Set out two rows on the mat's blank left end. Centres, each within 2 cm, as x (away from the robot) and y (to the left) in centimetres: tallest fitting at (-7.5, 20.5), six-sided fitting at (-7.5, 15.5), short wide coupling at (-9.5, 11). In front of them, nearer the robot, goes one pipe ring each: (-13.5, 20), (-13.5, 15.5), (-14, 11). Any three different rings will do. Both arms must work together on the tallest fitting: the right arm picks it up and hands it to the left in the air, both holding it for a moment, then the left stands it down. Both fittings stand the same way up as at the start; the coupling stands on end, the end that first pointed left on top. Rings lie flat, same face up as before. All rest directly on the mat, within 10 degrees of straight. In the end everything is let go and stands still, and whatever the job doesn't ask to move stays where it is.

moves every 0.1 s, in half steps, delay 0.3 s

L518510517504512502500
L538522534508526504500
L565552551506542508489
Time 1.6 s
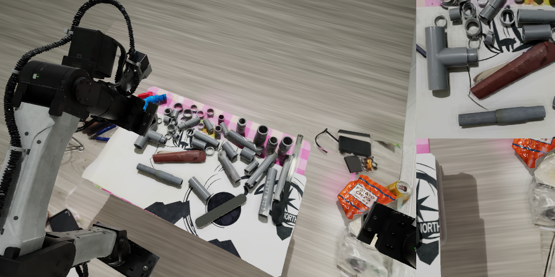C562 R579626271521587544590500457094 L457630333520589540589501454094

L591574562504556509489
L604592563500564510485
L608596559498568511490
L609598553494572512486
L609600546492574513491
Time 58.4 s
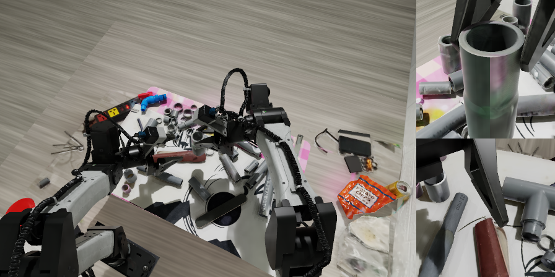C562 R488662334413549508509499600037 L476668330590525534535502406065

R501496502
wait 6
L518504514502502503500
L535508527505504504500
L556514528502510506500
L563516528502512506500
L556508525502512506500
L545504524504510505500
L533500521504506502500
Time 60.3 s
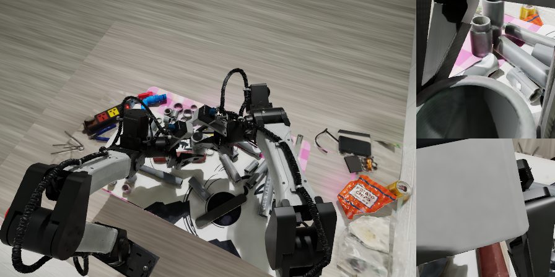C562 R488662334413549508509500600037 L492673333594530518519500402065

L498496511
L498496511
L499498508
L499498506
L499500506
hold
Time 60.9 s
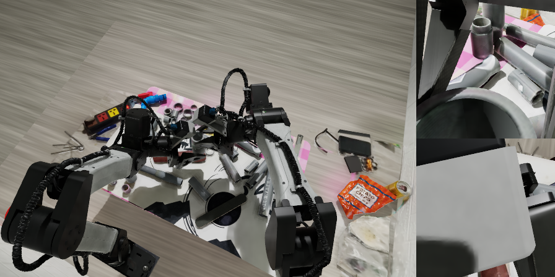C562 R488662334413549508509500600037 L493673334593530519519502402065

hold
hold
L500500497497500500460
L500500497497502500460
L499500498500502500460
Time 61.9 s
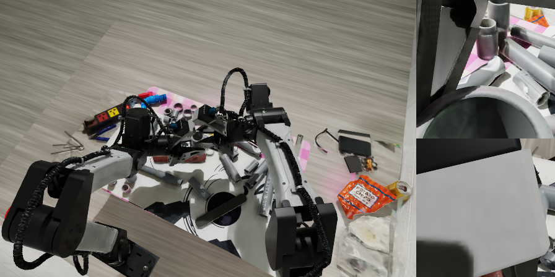C562 R488662334413549508509499600037 L493673335593530520520502402037

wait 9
R500500500500498500529
R500500500500498500529
R500500500500498500526
hold
hold
hold
hold
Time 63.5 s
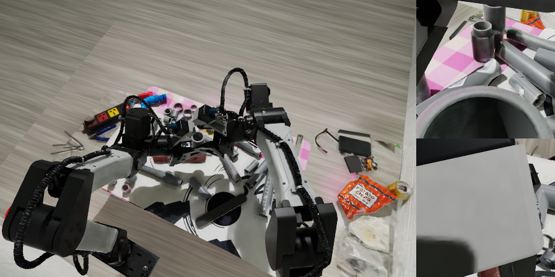C562 R488662334413549508509499600065 L493672334594529518519502402037

R500506500
R500508500
R520496497
R542484496
R574482515500520497500 L476506481493504500490
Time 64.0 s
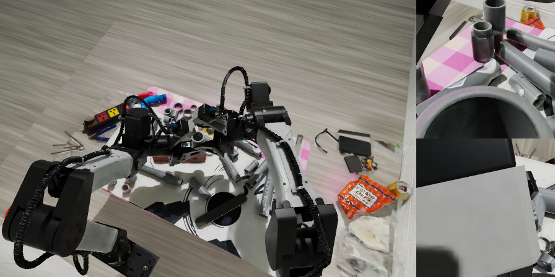C562 R488661334413549509509497600065 L493672334594529518519502402037

R602488534502542493500 L453508460486508498490
R595504537498564494500 L408508456486500498490
R577496543501580492500 L376502457492492499490
R553488551505590494500 L357500464494478502490
R543486565508596497500 L355504468494470502490
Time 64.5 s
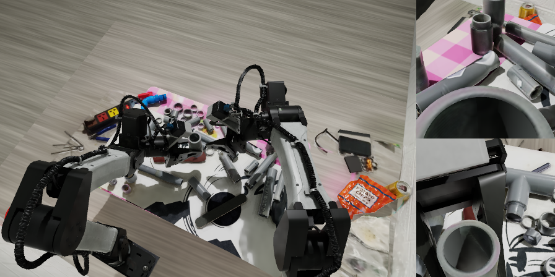C562 R499660335415551516518500598065 L489674333594530518520498402037

R541492569507600500500 L358498476496464501490
R544498569507602502500 L359488485499462498490
R548504559501604502500 L356484500505460504490
R556508548498606501500 L351488511509458506490
R561508542499606498495 L354500514509458506490
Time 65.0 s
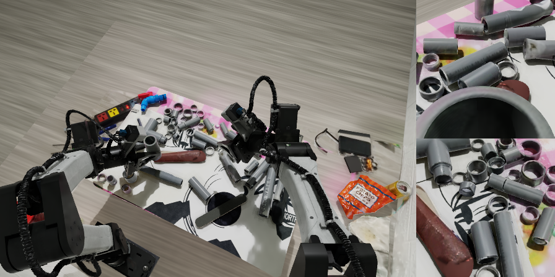C562 R508666338435558550563503578065 L456677333584535542546497411037

R563510535499608496495 L356510514506460505490
R567512533501608494500 L397536512506472505490
R569516526501608492500 L430558512510484507490
R571522525501606492500 L472570506506496505490
R571530525500602490500 L495574494502498499490
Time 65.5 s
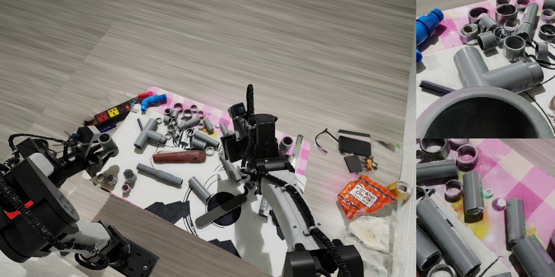C562 R513674343472567568594505534061 L424679337563537568572504431037

R553524531502582493500 L504556489
R537510530508562497500 L504540492500500497490
R528500521509542498500 L504530492498500494490
R524494515510530497500 L508530487494500492490
R520496510510522497500 L509520486494500492490
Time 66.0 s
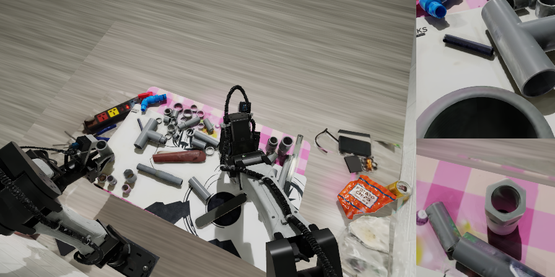C562 R520679347510571570599501486061 L419692338560537571575505434037

R516498508508518497500 L508512487495500494490
R514500509508516497500 L508510487495500494490
R512500509508514497500 L508510487495500494490
R510498510508512497500 L508510487496500495490
R507494510508508497500 L508510487495500496490
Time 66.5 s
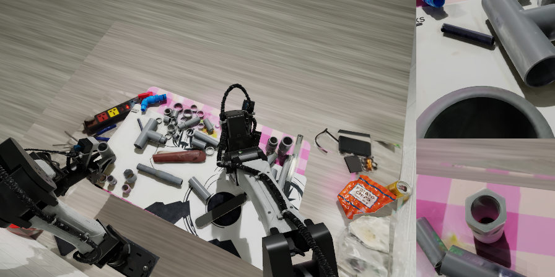C562 R521679348516571569597501476061 L419695338560536571575504434037

R504490509507506500500 L509510488494500495490
R502490509507502500500 L509510488494500495490
R499492508 L509508488494500495490
R498496504 L507508490492500496490
L508508491492500496490
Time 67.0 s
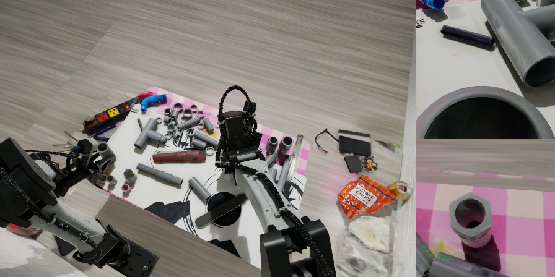C562 R523679349522569569595500470060 L419695338560535572575505434037

L507508492490500497490
L505508494492500499490
L505508494493500498490
L504508495493500498490
R499502498 L504508495494500499490
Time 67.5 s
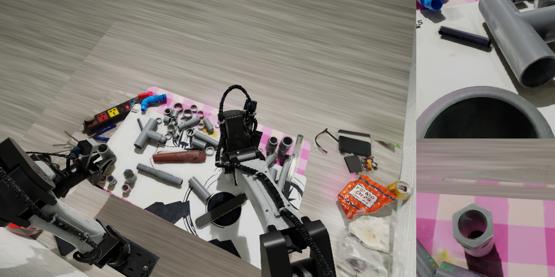C562 R523678350522567571595501470060 L420695337561534572575504434037

L504508495494500499490
L502508496494500499490
L502508496494500499490
L502508496494500499490
L502508496494498499490
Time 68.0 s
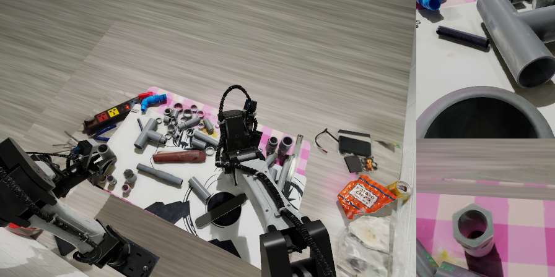C562 R523678350522567571595501470060 L420695337561534572575504434037

L502508496494498499490
L502508496494498499490
L499506498
L497506500
L497506500494500502490
R497510520498492501500 L500502500496500501522
R497518542497484500500 L500498500500500500522
R506526568498484501500 L500498500500500500520
R517530580501488502500 L497484510509500498500
R525530571504496502500 L489460508512494496500
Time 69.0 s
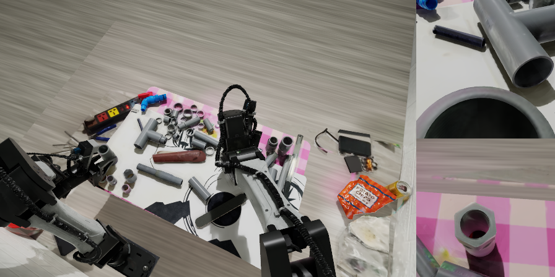C562 R522679351520568571596500472060 L421696336561535571575502434048

R523530558506500501500 L484442505512486493500
R510526540506500501500 L467426492515474496500
R503522530507498502500 L450410483518464501500
R504520522507500502500 L454400475494462509500
R503520518504500502500 L466394471470464513500
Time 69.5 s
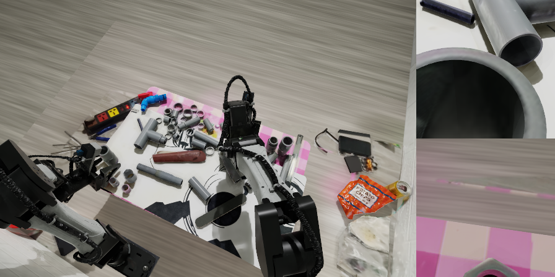C562 R524687362517569570597499477060 L421697333559539571578495438058

R506512515 L475376483450468520500
R507506512 L472364496438466521500
R507496512505500504500 L453370530434464522516
R505492514507500502500 L441386551430458520516
R507492512507502502500 L426408568432452518523
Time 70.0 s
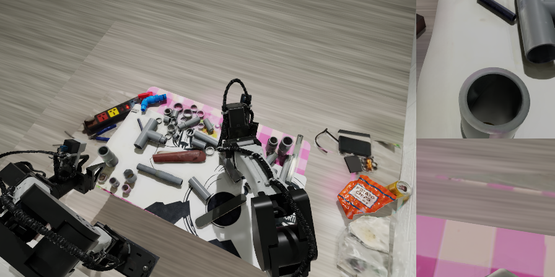C562 R523692364517570570598499478060 L414681327536557574591496459058

R507492512507502502500 L417420576436448518515
R507494510 L425426583462458519514
R508498507 L438422591488472517507
R505500504 L464438562504484512500
L483448540512492509500
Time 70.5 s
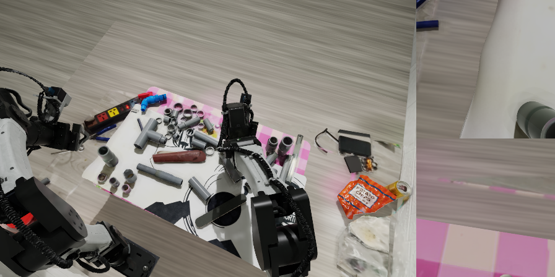C562 R523692364516568571598500478060 L402663340513589545598495480089

L496458525514496505500
R499504498 L499456528516500505500
L498454534521502505500
L499452538522502506500
L499458536521502505500
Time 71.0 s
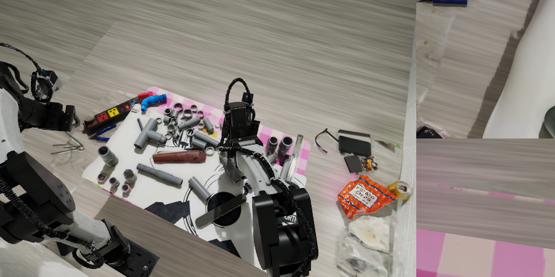C562 R524691365516567572597501478060 L396660345505594535600498490093

L500468527517502502500
L500476520514502502500
L501482514511502502500
L500486510508502501500
L501488504506502501500
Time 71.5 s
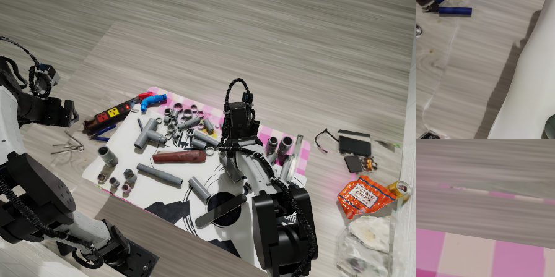C562 R524691365516568572597501478060 L396657348503592539600500490093

L501490502
L502492499
L500494497
L500496497
hold
